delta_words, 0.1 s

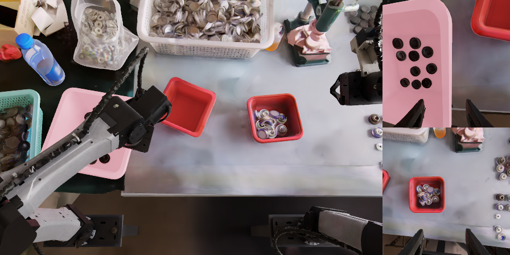R 339 575 295, -8 91 41, 99 5 9, 52. L -164 727 235, -21 95 23, 95 25 -19, 53. Camera 863, 0 94 34, 100 1 0

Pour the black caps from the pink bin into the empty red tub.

R right 13 up 18 near 13 tipaway 2 cw 4 tipright 2 open 1 L right 0 close 1
